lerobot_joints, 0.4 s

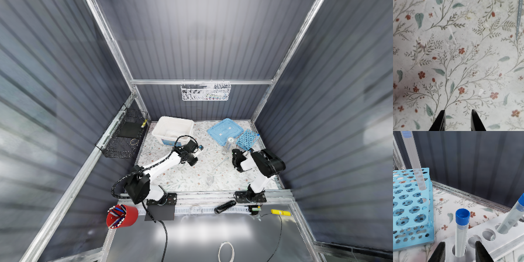R joints 16 101 19 41 71 39, 297 -384 73, 49 -84 -23, -86 -50 1, 31. L joints -42 82 58 -43 4 9, 235 80 127, 25 -32 -91, -78 -62 0, 25. Camera -121 68 902, 63 -1 -77, -2 -100 0
{"right_j1.pos": 15.9, "right_j2.pos": 100.6, "right_j3.pos": 19.1, "right_j4.pos": 41.4, "right_j5.pos": 70.9, "right_j6.pos": 38.7, "right_grip.pos": 33, "left_j1.pos": -41.9, "left_j2.pos": 81.7, "left_j3.pos": 57.7, "left_j4.pos": -43.1, "left_j5.pos": 4.0, "left_j6.pos": 9.1, "left_grip.pos": 27}

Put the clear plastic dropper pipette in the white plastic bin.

{"right_j1.pos": 23.7, "right_j2.pos": 87.4, "right_j3.pos": 21.7, "right_j4.pos": 8.7, "right_j5.pos": 71.1, "right_j6.pos": 50.5, "right_grip.pos": 34, "left_j1.pos": -44.5, "left_j2.pos": 85.7, "left_j3.pos": 60.5, "left_j4.pos": -41.1, "left_j5.pos": 2.4, "left_j6.pos": 5.4, "left_grip.pos": 28}
